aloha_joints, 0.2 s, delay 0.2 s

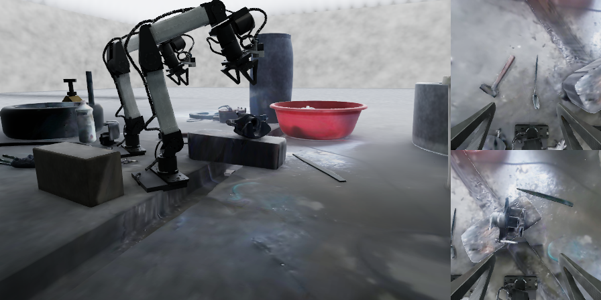R joints -13 77 99 -83 -7 -11, 279 -273 386, 49 1 -87, -1 -100 -2, 94. L joints 12 77 98 -84 6 10, 275 270 376, 45 -1 -89, 1 -100 1, 94. Camera -331 -1163 394, 50 84 -23, 86 -51 -1
[0.207, 1.348, 1.704, -1.471, 0.100, 0.177, 1.00, -0.230, 1.348, 1.731, -1.456, -0.125, -0.184, 1.00]

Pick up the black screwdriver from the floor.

[0.220, 1.349, 1.720, -1.422, 0.103, 0.069, 1.00, -0.058, 1.353, 1.698, -1.468, -0.062, -0.027, 0.93]
